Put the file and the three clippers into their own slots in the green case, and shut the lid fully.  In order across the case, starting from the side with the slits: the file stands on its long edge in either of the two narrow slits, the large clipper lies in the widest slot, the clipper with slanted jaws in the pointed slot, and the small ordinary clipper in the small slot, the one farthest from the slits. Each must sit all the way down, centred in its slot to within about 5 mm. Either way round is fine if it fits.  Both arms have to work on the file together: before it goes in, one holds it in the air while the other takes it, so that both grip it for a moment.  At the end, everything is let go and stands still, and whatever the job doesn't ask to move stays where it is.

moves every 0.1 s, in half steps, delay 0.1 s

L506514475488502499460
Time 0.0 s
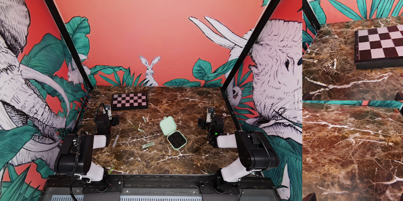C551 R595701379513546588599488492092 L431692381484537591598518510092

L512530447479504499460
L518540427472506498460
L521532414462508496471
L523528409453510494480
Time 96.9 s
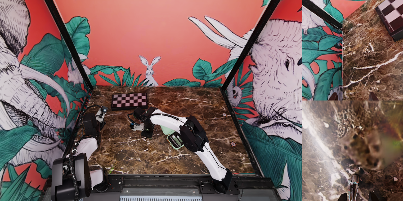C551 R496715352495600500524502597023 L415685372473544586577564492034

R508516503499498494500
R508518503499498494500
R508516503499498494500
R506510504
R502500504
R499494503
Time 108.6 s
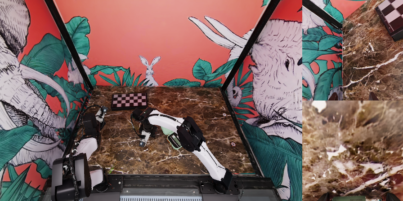C551 R498718354504600503406502534055 L415685372473544586577564492034

R499496503
R498496505
R493498508
R493498508504500503506
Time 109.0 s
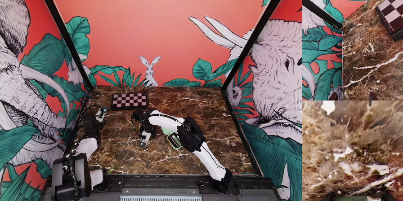C551 R499718353504600503406503534055 L415685372473544586577564492034

R494498510
R493498508
R495498507
R495498507
R495498504
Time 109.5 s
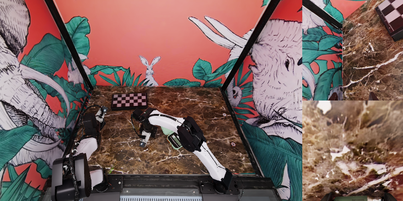C551 R498718354503600503406502534055 L415685372473544586577564492034

R497498504
R497498504
R499498503
hold
hold
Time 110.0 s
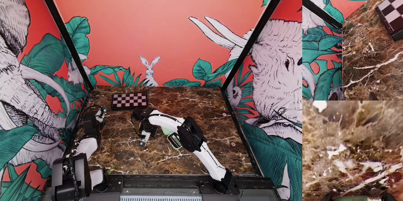C551 R498717354503600504406501534055 L415685372473544586577564492034

R501480497
R499458494
R492454493495510507500
R486458489488518512500
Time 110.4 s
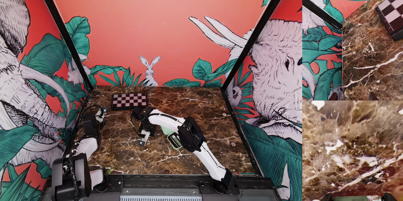C551 R497715355502600505406500535055 L415685372473544586577564492034

R482470482482528522500
R474478475476532529500
R474486473473536535500
R469492473472538538500
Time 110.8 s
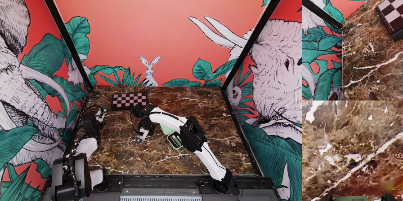C551 R494711353491600499412493547055 L415685372473544586577564492034

R465494473471540541500
R458492473472540542500
R455490475473540546500
R451486477475540545500
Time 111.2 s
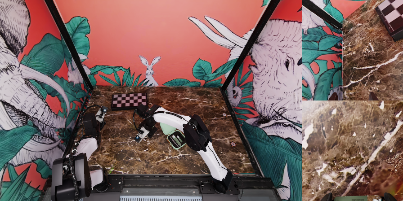C551 R492712350478597491423488563055 L415685372473544586577564492034

R448482480476540547500
R446480484477540549500
R448480485475538550500
R449478487475538550500
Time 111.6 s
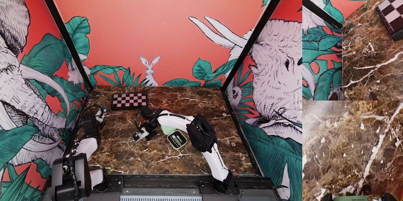C551 R488712347460591487440484578055 L415685372473544586577564492034

R447474486476538551500
R446472484476538551500
R447468486476538551500
R446466490479538552500
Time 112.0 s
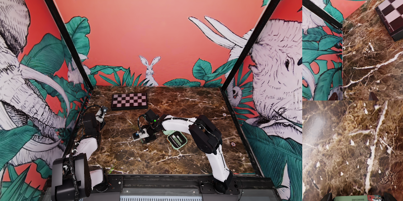C551 R485713344443581488460485591055 L415685372473544586577564492034

R454468493479538552500
R460470490479536554500
R461474488483532553500
R458474487486528549500
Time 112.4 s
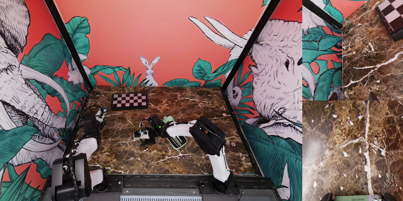C551 R483716342427568496486492599055 L415685372473544586577564492034

R456468488489522547500
R461466492494514538500
R471478494496512533500
R481492493494512529500
